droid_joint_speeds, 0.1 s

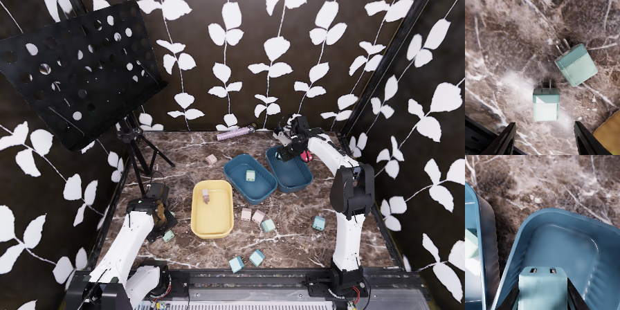R joints 12 122 107 -50 -11 -19, 496 -169 110, 36 27 -89, 55 -84 -4, 41. L joints -2 57 39 -63 -7 -44, 166 316 71, 13 12 -99, 67 -74 0, 64. Camera -129 59 867, 64 0 -77, 0 -100 1

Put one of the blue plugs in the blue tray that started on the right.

[0.05, 0.32, -0.26, 0.55, 0.09, 0.17, 1.00, 0.05, 0.00, 0.01, 0.01, 0.02, 0.04, 0.31]
